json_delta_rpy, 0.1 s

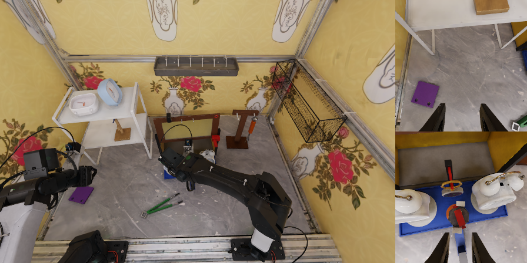R 305 -43 132, 59 -9 -80, -7 -100 7, 26. L 236 345 215, 62 0 -78, 2 -100 1, 44. Camera -63 -63 801, 65 -2 -76, -2 -100 1

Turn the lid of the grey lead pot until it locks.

{}
